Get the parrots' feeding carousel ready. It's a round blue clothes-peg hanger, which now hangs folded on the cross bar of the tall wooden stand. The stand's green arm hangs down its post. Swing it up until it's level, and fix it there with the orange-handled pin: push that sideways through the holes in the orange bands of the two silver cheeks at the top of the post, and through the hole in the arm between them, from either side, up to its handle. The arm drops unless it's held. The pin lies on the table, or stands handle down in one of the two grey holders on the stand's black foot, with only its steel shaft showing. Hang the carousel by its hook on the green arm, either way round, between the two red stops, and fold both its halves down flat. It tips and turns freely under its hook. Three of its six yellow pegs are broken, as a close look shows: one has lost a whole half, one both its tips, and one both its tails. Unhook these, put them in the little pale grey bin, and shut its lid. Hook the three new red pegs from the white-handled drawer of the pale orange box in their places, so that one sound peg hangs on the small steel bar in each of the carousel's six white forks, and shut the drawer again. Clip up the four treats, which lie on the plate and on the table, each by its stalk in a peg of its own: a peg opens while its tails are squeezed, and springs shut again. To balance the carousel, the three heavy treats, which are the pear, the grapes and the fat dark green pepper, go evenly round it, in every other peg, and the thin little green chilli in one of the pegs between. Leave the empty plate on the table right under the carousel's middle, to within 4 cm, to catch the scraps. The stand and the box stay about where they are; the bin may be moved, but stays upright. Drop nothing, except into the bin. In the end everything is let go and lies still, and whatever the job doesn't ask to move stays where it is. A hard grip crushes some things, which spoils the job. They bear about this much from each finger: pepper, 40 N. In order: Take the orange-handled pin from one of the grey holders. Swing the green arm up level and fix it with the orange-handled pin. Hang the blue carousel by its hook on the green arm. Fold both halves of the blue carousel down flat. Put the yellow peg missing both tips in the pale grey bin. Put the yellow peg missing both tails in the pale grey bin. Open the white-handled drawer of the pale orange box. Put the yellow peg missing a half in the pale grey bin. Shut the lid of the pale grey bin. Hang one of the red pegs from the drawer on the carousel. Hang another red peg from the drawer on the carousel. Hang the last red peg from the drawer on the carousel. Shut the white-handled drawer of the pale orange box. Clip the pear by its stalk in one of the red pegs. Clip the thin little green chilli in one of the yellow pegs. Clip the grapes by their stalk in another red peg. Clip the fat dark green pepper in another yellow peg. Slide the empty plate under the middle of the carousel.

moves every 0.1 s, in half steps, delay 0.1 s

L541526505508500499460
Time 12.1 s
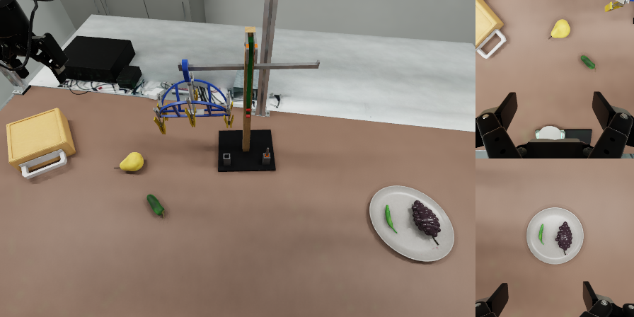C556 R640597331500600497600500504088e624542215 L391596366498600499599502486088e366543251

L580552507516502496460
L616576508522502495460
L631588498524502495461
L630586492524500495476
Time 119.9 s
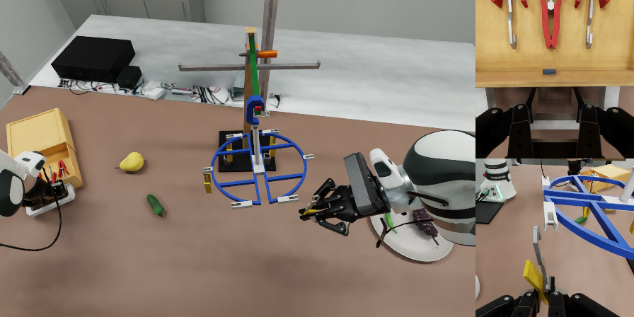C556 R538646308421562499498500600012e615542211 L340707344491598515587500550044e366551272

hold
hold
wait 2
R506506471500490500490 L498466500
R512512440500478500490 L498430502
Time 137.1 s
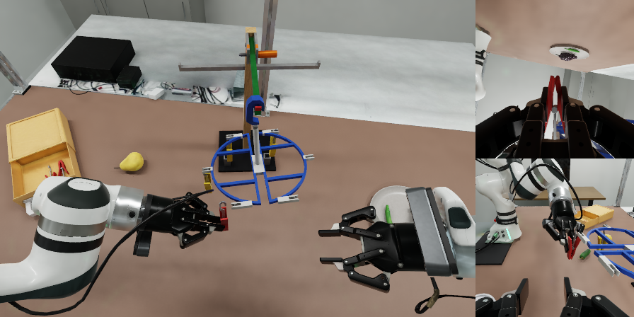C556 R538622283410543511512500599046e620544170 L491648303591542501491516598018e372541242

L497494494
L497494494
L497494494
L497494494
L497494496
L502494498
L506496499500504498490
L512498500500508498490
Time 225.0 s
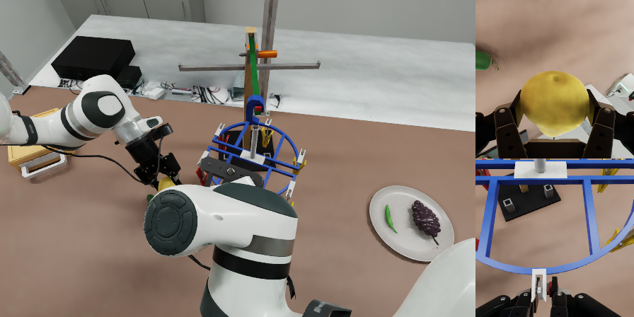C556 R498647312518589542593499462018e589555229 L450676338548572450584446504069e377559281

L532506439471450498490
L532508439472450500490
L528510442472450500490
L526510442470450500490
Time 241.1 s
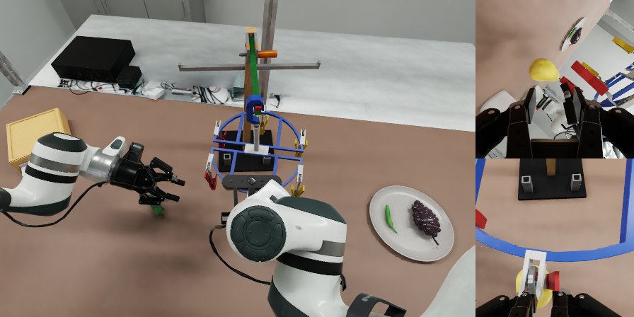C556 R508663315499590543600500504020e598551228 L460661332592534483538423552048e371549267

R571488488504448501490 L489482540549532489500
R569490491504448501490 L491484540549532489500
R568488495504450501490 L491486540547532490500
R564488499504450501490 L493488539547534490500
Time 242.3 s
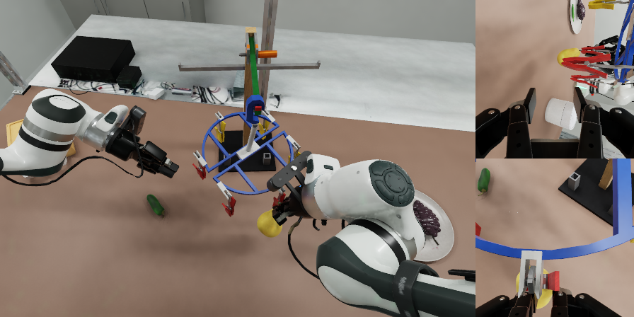C556 R527662321468590529572503570020e610546223 L456653342583548472544412480048e370550268

R544494526508458499490 L502498532537536491500
R541496533506454497490 L505496534539538493500
R534496542504452499490 L507498533541540492500
R524500543502456502490 L511498533541540492500
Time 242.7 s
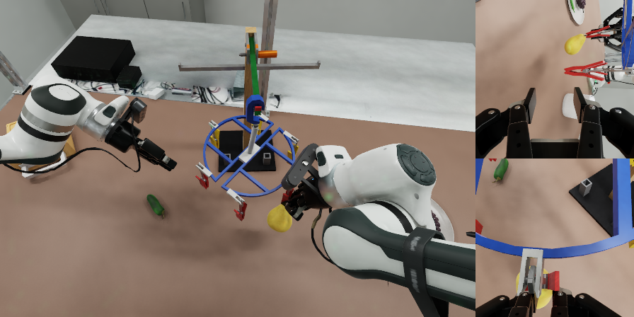C556 R533661325462590524553500585020e613546225 L455651345579554470539419457048e370550269

R516504542500462502490 L511500533541542492500
R507506537498468502490 L513500533541542492500
R502508530498472502490 L513502533542542494500
R502506526500476502490 L513502533540542495500
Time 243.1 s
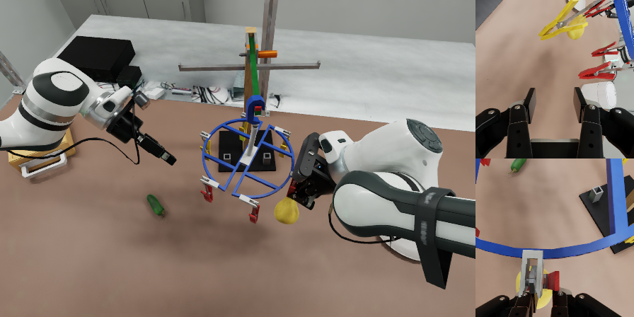C556 R537660330458589515535500594020e617548230 L455649348573561469530431434048e371550269

R505506525502476500490 L513502533540542497500
R507506519502484500490 L515504534540542497500
R506506513502490498490 L517506534540544499500
R505506507 L516510530528532498500
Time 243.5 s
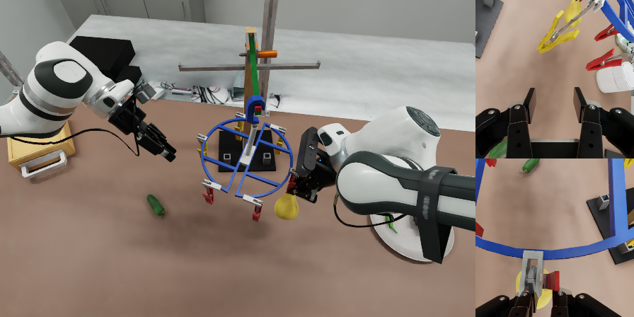C556 R537660333455589510525501597020e619550234 L455646350566568469516446417048e372550269

R505508503 L515514524516522496500
R506508501 L511520521507512495500
R508508501 L509524519503510494500
R506508501 L506524517501508494500
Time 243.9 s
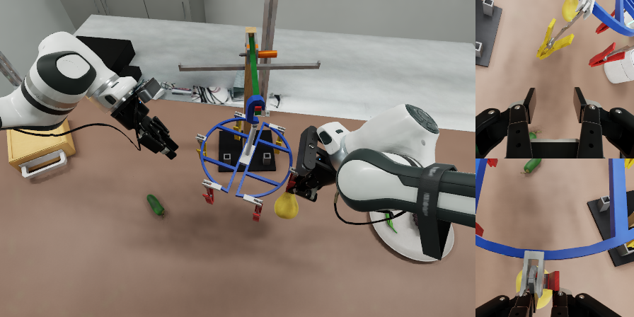C556 R537660334455589510523501597020e620550235 L456645352563572470510454412048e373550269

R506506501 L506524517501508494500
R504504501 L506520515501506496500
R502502502 L506514511
L503506508
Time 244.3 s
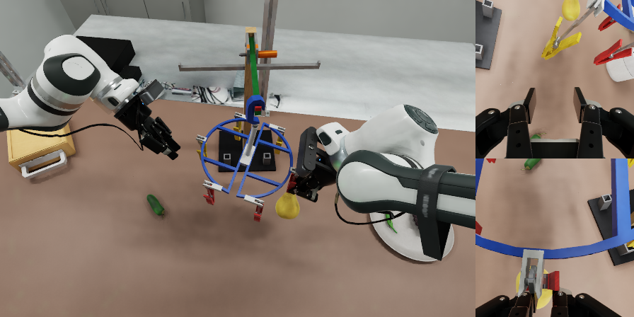C556 R537661334456589510522500598020e620551236 L457647353563571469507455411048e373552271

hold
L497494496
L497492492
L497494492
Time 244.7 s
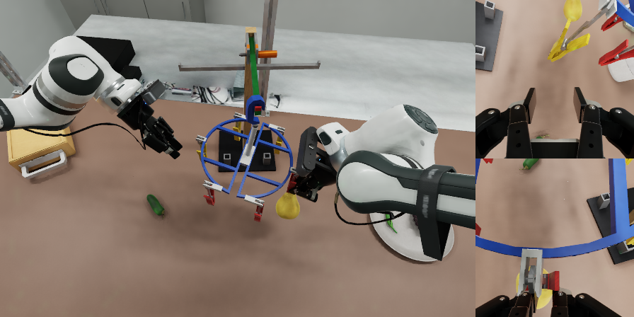C556 R537661334456589510523500597020e620551236 L458649355563571469506455411048e373553273

L497494490
L497494490
L497494492
L497494492
L497496494
L497500494
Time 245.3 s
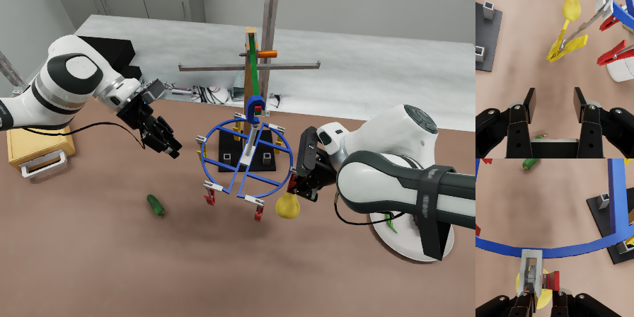C556 R537661334456589510523500597020e620551236 L457648354563571468505455411048e373553273

L497502494
L497504494
L497502496
hold
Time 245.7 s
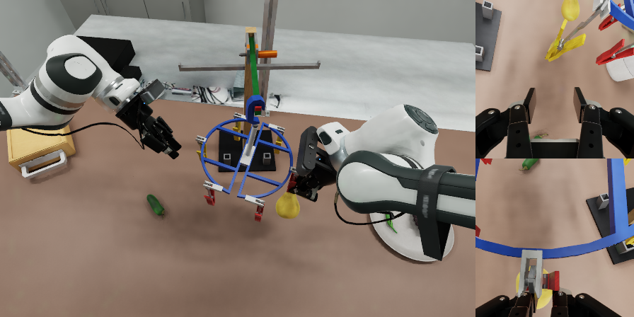C556 R537661334456589510523500597019e620551236 L457648354563571468505455411048e373552272

hold
hold
hold
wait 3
R502502500500500500525 L501498506510508503500
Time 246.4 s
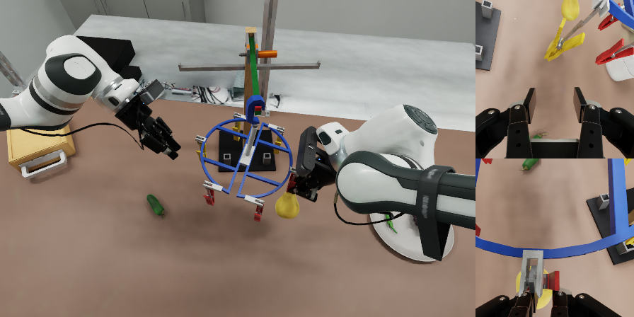C556 R537661334456589510523500597019e620551236 L457648353563571468505455411048e373552272

R502502500500500500525 L501494508521516505500
R502502498500500500525 L500490512531524508500
R502502498500500500516 L502486516536528509500
R539502487 L502484518538530511500
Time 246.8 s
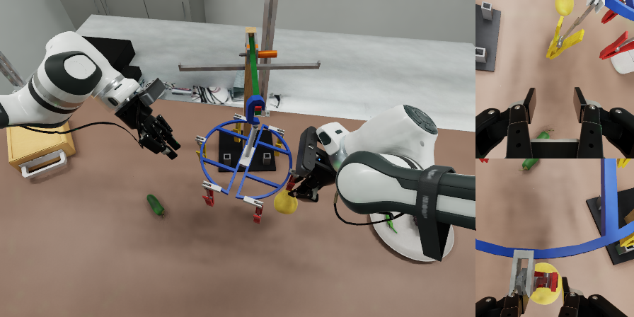C556 R537661334456589511523500597043e620551236 L456647354559575470500463407048e373551271

R573500476 L504484518538532511500
R609506473498512500493 L505484520540532509500
R635508471498520498493 L505486522540532509500
R632516476497532494493 L505488522540532509500
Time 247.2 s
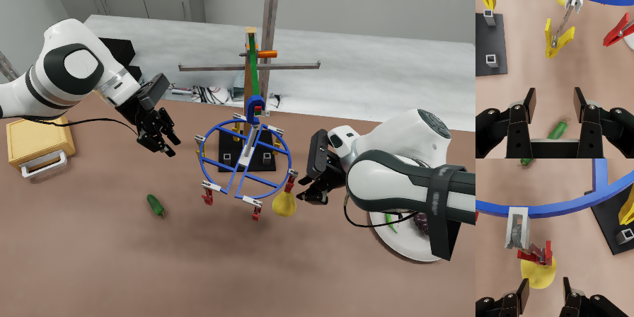C556 R546663333455589510527502596041e621549233 L456644355551583476487480403048e374550267

R618520480497540492500 L505488520538532509500
R603524486497546492500 L527496506529526508500
R597526489495550493500 L548506496523518507500
R596526493495552495500 L544510494515512504500
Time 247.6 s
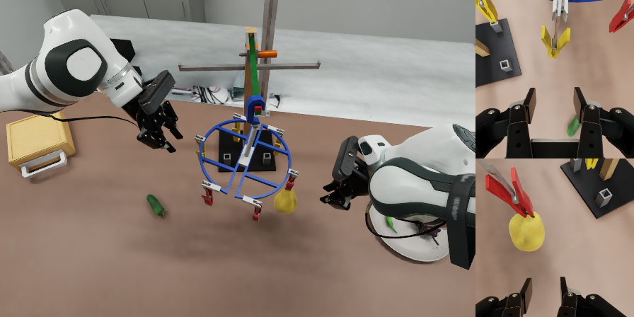C556 R563668332461590517545503589037e622547228 L458642357545588484474495403048e375549265

R598526497495554495500 L530512496508508503500
R601526498493554495500 L510510503504504501500
R600526496493554495500 L499508510
R598526497493552493500 L498508512
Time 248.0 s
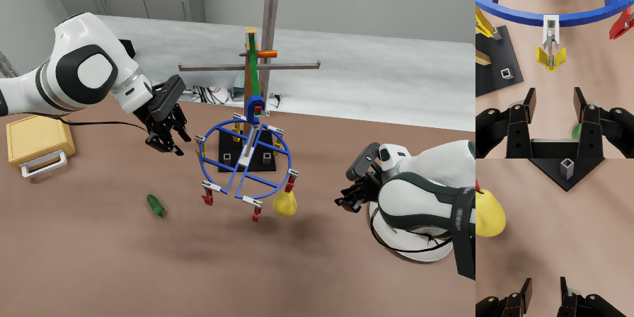C556 R576674333467592524568505573037e622546227 L463643355544589485471498404048e376549264

R596526497493552491500 L498508512
R594526497493552491500 L497508510
R593528497495552493500 L499506508
R593530499495552495500 L503506506
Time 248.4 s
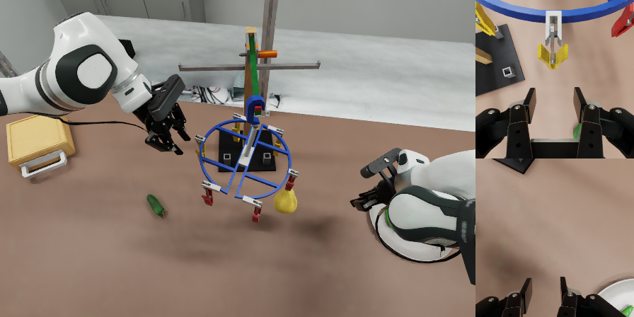C556 R590679334478594527585505552037e623547228 L462643356544589486471499404048e376549264

R593532499493552495500 L505506503
R593536501493550495500 L506504501
R591538504493550495500 L506502501
R590542506494550497500 L504498501
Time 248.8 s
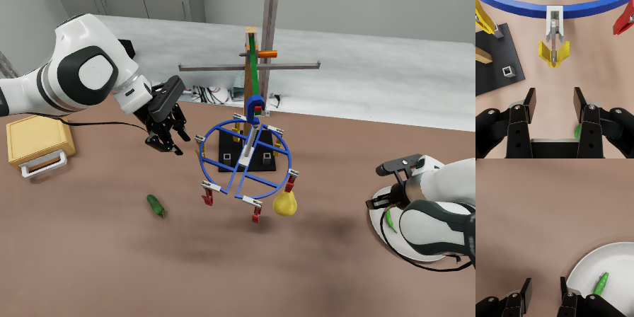C556 R605683334489595529596503527037e624547229 L462644356543589486470500405048e376549265

R590544506494552497500 L503496504
R590546508494552497500 L501496504
R590546510491552495500 L501496504
R575558514494542497500 L500496502
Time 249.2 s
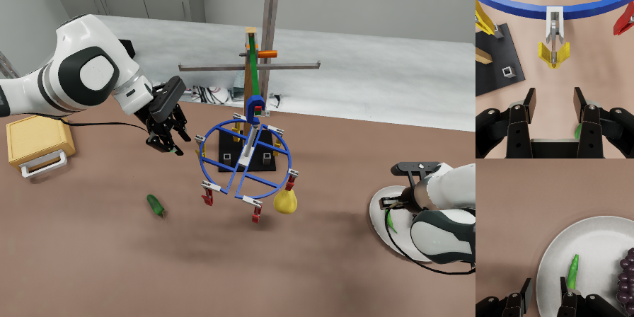C556 R618689333498596528600502500037e625549232 L462644356543589486470500405048e377549265

R561572516495532497500
R538560515496520499500
R522542513498510498500
R514520514
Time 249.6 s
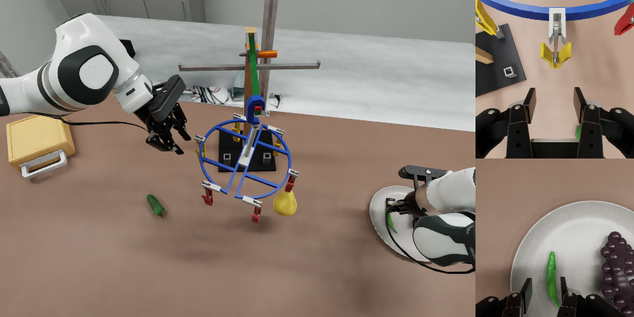C556 R626698334503597525599501484037e625552238 L462643356544589487470500405048e377549265

R512504513
R512496511
R513496508
R511498505
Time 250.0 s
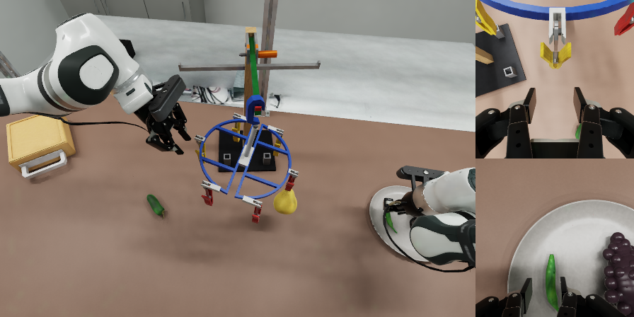C556 R626699335504597526599501483037e625554241 L462644356544589486470500405048e377549265

R508500501
R504502497
R502504498
R500504498
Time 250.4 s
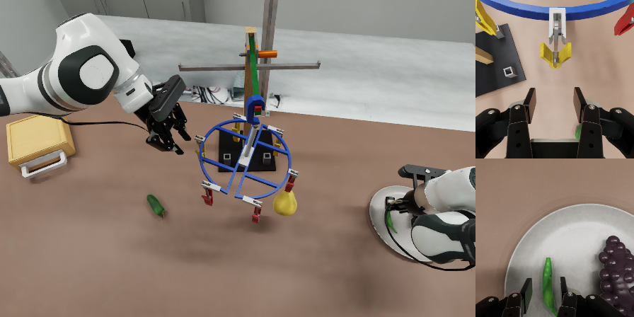C556 R627699336504596526598500482037e624554241 L462644356543589486470500405048e377549265

hold
hold
hold
hold
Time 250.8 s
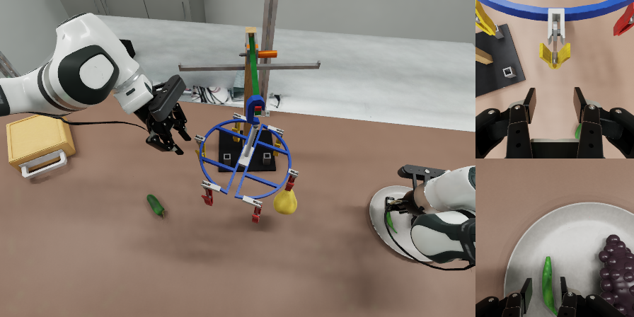C556 R627699335505597525598500482037e624554241 L462643356543589486470500405048e377549265

hold
hold
hold
hold
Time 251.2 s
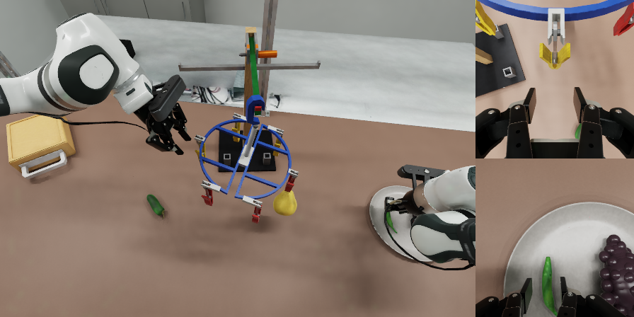C556 R627699335505597525598500482037e624554241 L462643356543589486470500405048e377549265

hold
hold
hold
hold
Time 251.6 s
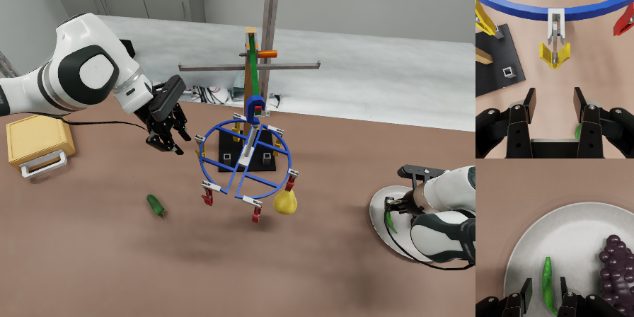C556 R627699335505597525598500482037e624554241 L462643356543589486470500405048e377549265

hold
hold
hold
hold
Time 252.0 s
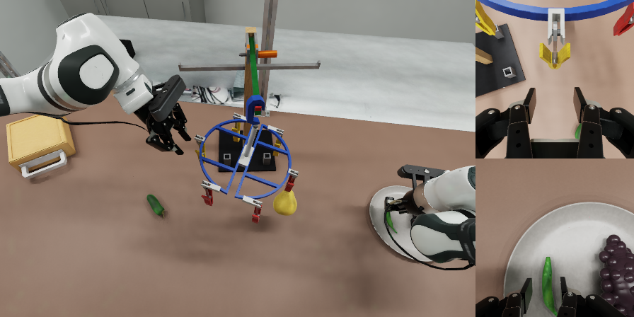C556 R627699335505597525598500482037e624554241 L462643356543589486470500405048e377549265

hold
hold
hold
hold
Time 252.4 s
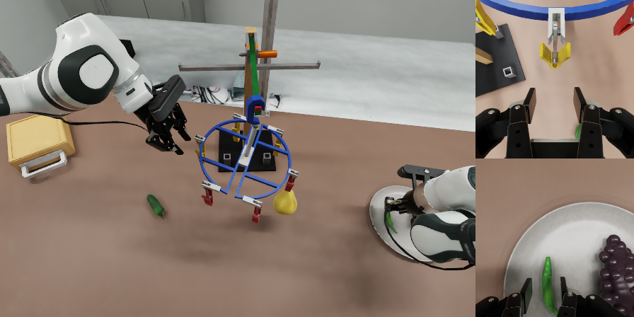C556 R627699335505597525598500482037e624554241 L462643356543589486470500405048e377549265

hold
hold
hold
hold
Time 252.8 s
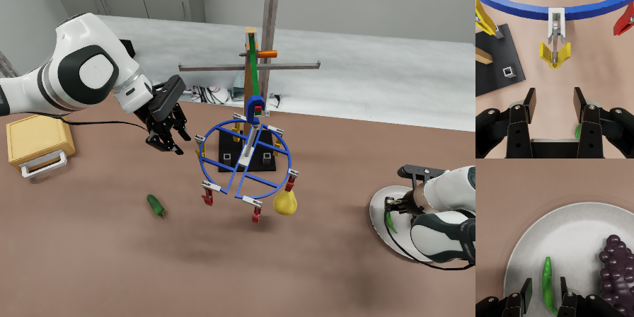C556 R627699335505597525598500482037e624554241 L462643356543589486470500405048e377549265

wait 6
R500510502 L517496494
R501522504 L533492487500502500500
R501534504 L548492483
R499544506 L556494482
R499548508 L560498482
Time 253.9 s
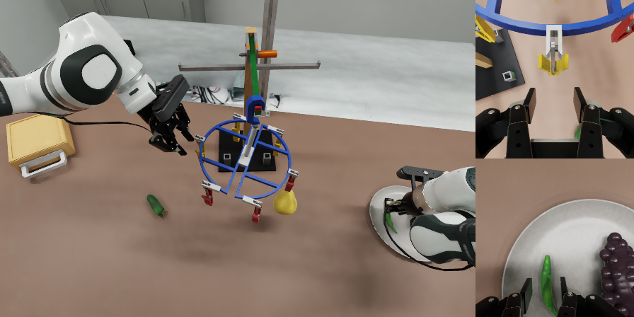C556 R627701335505597524598500482037e624555242 L466642354544589485470499405048e377549265

R497548510 L559502486
R497536510 L544504494
R497524510 L529506502
R499512510 L515506508
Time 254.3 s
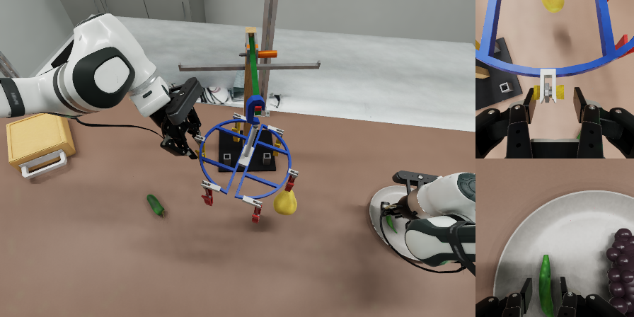C556 R627707335504597524598500482037e624558246 L473642351543589484469498405048e379550265

R499506510 L511506509
R499504508 L509504507
R499506508 L511502507
R499506506 L511502507
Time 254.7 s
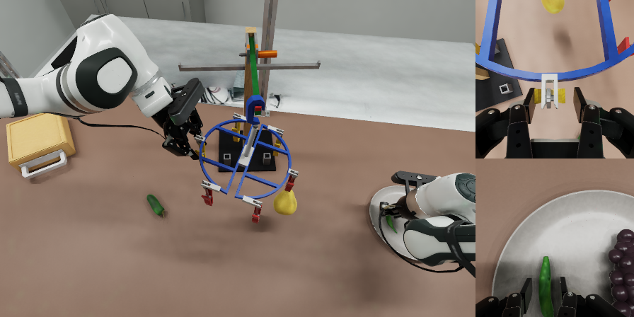C556 R627708335505597524598500482037e624559247 L474642351543589484469498405048e380550266

R499506506 L511502507
R499506506 L511504507
R499504506 L509504505
R499504506 L509504505
R499504504 L506504503
L502502502
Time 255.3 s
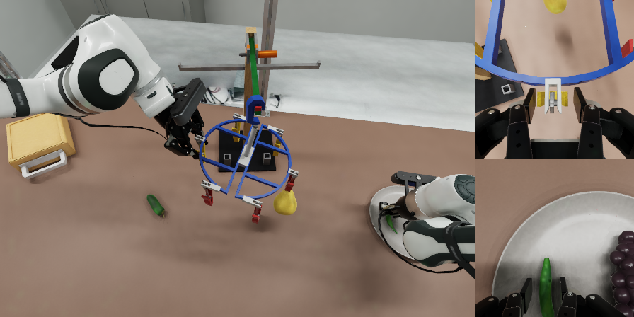C556 R627709336504597525598500482037e624559248 L475642352543589485469499405048e380550266

hold
hold
hold
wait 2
R502498498500500500463 L498500500500500500460
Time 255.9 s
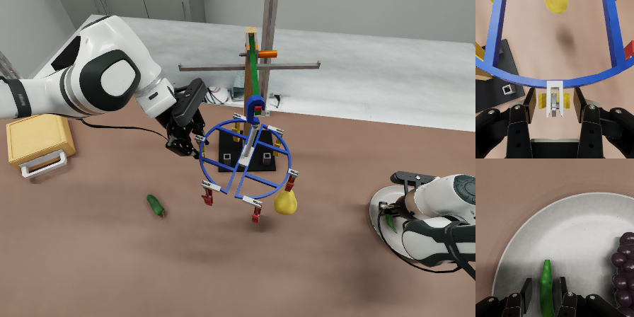C556 R627709336505597525598500482037e624560248 L475642352543589486469500405048e380550266

R502498498500500500463 L498500500500500500460
R500498498500500500464 L498500500500500500460
R500498498500500500480 L498500500500500500470
R500498498500500500486 L498500500500500500482
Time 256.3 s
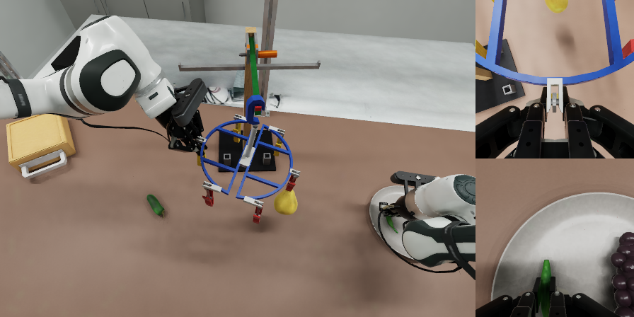C556 R627709336505597525598500482014e624560248 L475642352543589486469500405018e380550266

R500498498500500500486 L498500500500500500482
R500498498500500500486 L498500500500500500482
hold
hold
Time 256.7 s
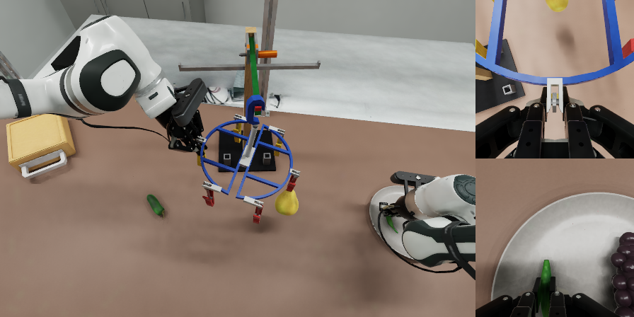C556 R627709336505597525598500482014e624560248 L475642352543589486469500405018e380550266

hold
hold
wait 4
R500474498
R500452498
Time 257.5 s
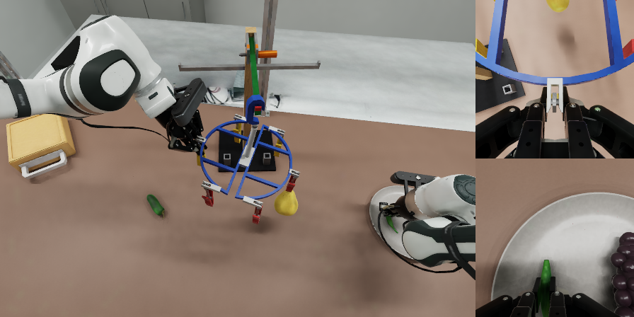C556 R627709336505597525598500482014e624559248 L475642352543589486469500405018e380550266

R500430498 L495500480500484500490
R501416492 L491500461500468500490
R498410486 L488500439500456500490
R497410480 L486496415500450500490
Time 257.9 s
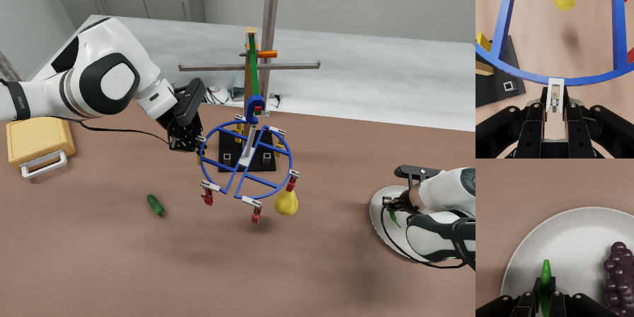C556 R627701338505596527598500482014e624556244 L475643352544589490478500403018e380549264

R497436478 L487492405500448498490
R497462478 L487490403500446498490
R497486480494500503490 L491490404500444498490
R498500482494498503490 L496492408499444496490
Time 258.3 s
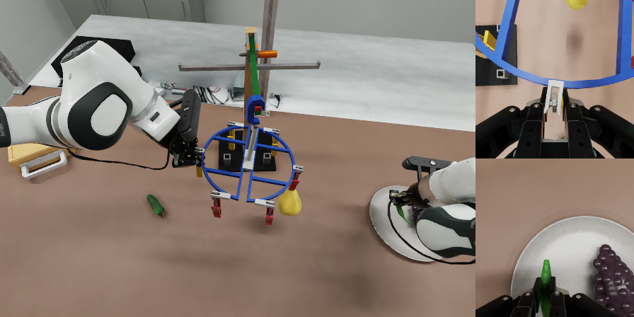C556 R627691338506596527598499481014e624551236 L475643343544590502504500400018e377545253

R499502490 L500494411499446496490
R499498496 L503494415500446498490
R500496500 L505494421502446500490
R500496502 L510494426502446500490
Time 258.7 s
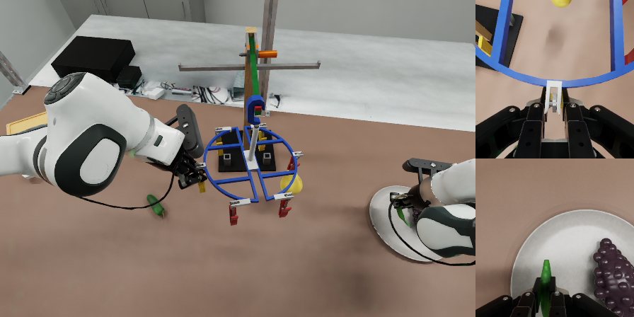C556 R627692336505597525598500482014e624551236 L477643331543589513532499405018e374542242

R498496502 L515494429502446500490
R500496502 L517494433502446500490
L520494441502446500490
L521494447502446500490
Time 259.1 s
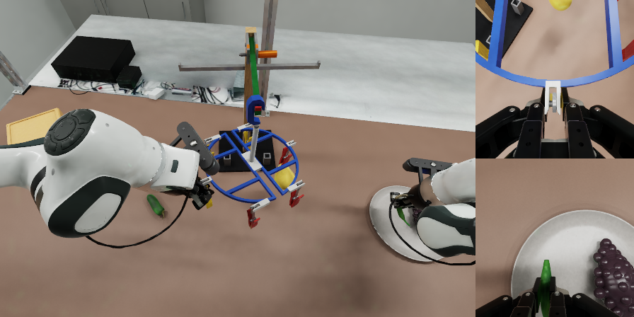C556 R627691336505597525598500483014e624550235 L482643321537590525556499417018e374541236

L524496454502446500490
L529496458502446500490
L533494463502446500490
L540494466500446502490
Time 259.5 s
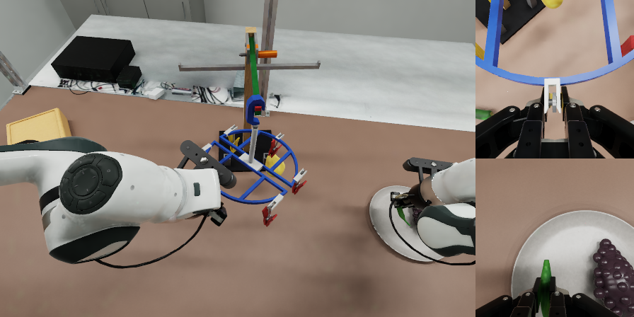C556 R627691336505597525598500483014e624550235 L488643313530589535577500436018e376541233

L547496471498446502490
L557502474494446501490
L566506479494448499490
L573510484492448499490
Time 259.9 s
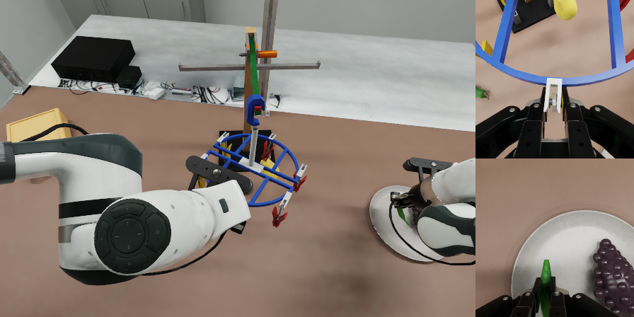C556 R627691336505597525598500483014e624550235 L493641308518588545592502460018e379542236

L577512486492448497490
L583514487490448497490
L581514489492450499490
L578514495492454501490
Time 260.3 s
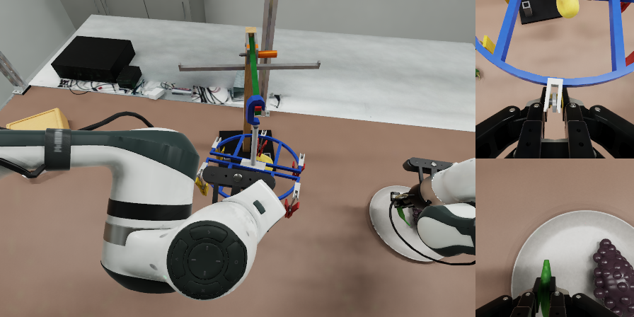C556 R627691336505597525598500483014e624550235 L502641306506588548599500487018e386546249

L566514499494460501490
L557512500494466501490
L547508502496472501490
L538506501496476503490
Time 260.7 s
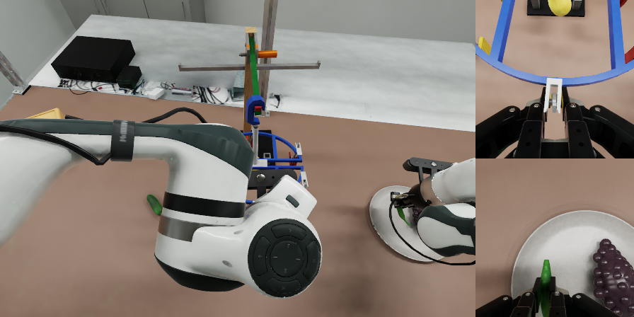C556 R627691336505597525598500483014e624550235 L510642306498589546600499507018e396553259

L534502499498478502490
L532502500498480502490
L526502498498486502490
L518504498498492502490
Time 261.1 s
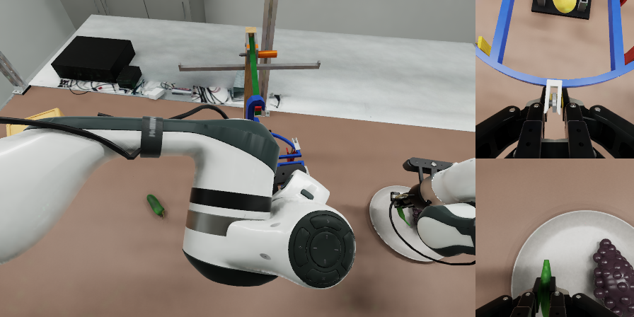C556 R627691336505597525598500483014e624550235 L514642307493589545598499518018e402558262

L512504496
L505504495
L503502494
L503502494
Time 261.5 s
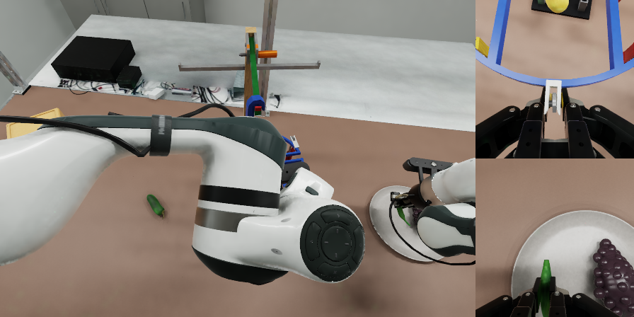C556 R627691336505597525598500483014e624550235 L516642307492589544598498520018e404559262

L505502493
L505502495
L504502497
hold
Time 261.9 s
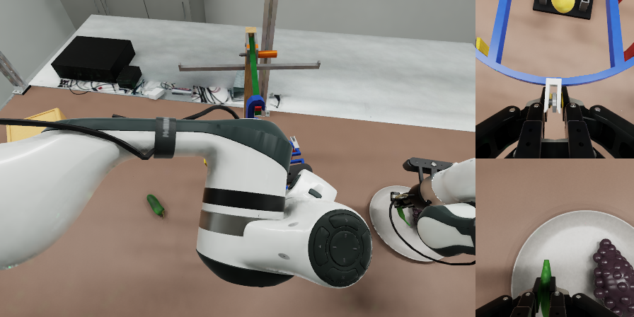C556 R627691336505597525598500483014e624550235 L516642306491589544598500521018e405560262

hold
hold
hold
hold
